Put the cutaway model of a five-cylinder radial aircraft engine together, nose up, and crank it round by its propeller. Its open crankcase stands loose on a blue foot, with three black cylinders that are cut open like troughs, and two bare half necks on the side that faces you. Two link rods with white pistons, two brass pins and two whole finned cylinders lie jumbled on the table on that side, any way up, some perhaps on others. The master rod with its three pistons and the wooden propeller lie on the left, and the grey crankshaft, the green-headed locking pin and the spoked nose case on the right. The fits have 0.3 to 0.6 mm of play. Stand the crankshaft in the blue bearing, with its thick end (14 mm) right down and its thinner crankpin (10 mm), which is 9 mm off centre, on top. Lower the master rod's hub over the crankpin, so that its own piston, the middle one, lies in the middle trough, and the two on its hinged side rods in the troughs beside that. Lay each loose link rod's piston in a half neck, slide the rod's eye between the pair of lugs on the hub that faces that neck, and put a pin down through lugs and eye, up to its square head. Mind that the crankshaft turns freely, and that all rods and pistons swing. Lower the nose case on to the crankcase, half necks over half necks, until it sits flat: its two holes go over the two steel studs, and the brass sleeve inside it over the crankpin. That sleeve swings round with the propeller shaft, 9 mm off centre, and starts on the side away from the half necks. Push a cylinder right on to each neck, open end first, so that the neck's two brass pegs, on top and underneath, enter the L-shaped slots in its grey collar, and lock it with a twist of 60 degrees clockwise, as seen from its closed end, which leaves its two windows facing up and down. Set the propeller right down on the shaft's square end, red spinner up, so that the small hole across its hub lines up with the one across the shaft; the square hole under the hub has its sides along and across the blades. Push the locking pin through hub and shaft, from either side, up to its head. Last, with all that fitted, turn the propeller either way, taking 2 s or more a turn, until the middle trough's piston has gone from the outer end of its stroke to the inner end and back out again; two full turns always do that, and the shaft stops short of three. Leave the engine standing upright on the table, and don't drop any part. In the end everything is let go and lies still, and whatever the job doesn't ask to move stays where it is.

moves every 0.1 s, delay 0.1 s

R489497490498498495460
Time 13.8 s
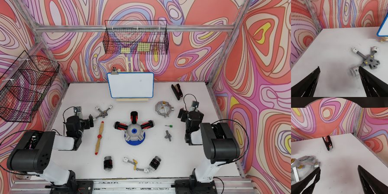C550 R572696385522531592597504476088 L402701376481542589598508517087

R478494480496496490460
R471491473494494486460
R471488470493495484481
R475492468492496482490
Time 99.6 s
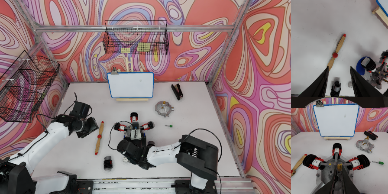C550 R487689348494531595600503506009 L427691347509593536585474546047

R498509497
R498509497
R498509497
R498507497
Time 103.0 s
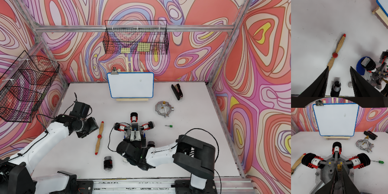C550 R487691347494531595600501506009 L427691347509593536585474546047

R498494499
R499493500
R499490501503501501500
R499488501503502502500
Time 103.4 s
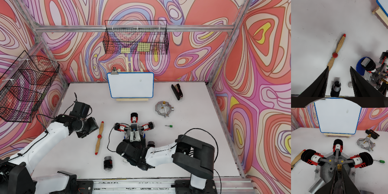C550 R487693347493535594600498508010 L427691347509593536585474546047

R500488502504502502500
R499489502504502503500
R499489502504502503500
R500491501504502503500
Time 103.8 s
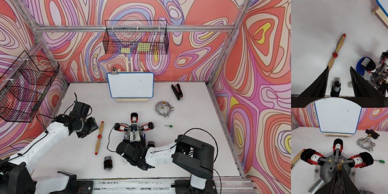C550 R486693347493534594600498508010 L427691347509593536585474546047

R500492501504502502500
R500493501504502502500
R500494501504502502500
R501492501504502502500
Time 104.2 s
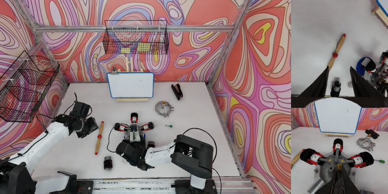C550 R486694347494534594600498507010 L427691347509593536585474546047

R501491501503502502500
R501491501503502502500
R501491501503502503500
R500491501503502503500
R500492501503502503500
R500492501503501502500
R501493501503501502500
R500493501503501502500
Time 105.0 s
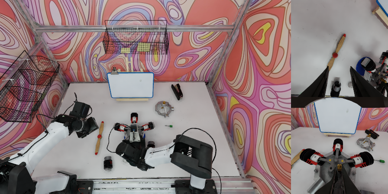C550 R486694347494534594600498507010 L427691347509593536585474546047

R500493501502501502500
R500493501502501502500
R500493501502501502500
R500494501
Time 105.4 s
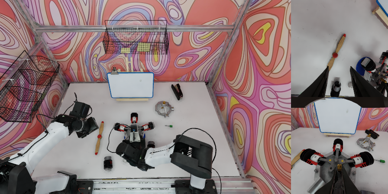C550 R486693347494533594600499507010 L427691347509593536585474546047

R500494501
R501495501
R501496501
R501497501
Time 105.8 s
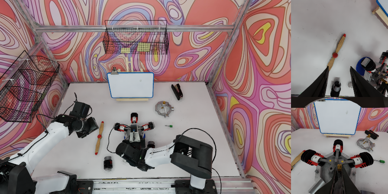C550 R486693347494532595600499507010 L427691347509593536585474546047

R501497501
R501497501
R501498501
hold
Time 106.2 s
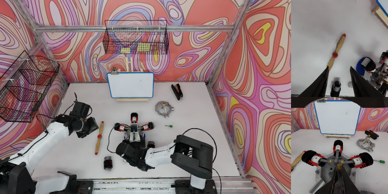C550 R486692347494532595600500507010 L427691347509593536585474546047

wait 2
R501501500500501499500
R501501499500502499500
R501502499
R500503499
R500504499
